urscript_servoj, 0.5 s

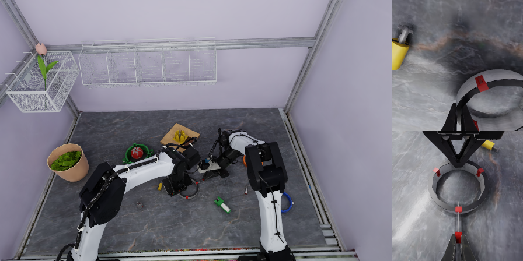R joints 13 128 90 -66 -45 -111, 331 -105 24, -32 66 -68, 90 44 0, 7. L joints -48 123 93 -61 -1 -73, 275 8 23, 0 1 -100, 44 -90 -1, 7. Camera -106 -60 888, 63 -1 -78, -2 -100 -1
servoj([0.2208, 2.2388, 1.5635, -1.1466, -0.7917, -1.9324]) # right
rq_move(235) # right
servoj([-0.8331, 2.1429, 1.6315, -1.0634, -0.0185, -1.2778]) # left
rq_move(236) # left

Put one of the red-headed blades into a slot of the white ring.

servoj([0.2408, 2.2368, 1.5573, -1.1302, -0.7919, -1.9126]) # right
rq_move(255) # right
servoj([-0.8331, 2.1429, 1.6315, -1.0643, -0.0183, -1.2790]) # left
rq_move(255) # left
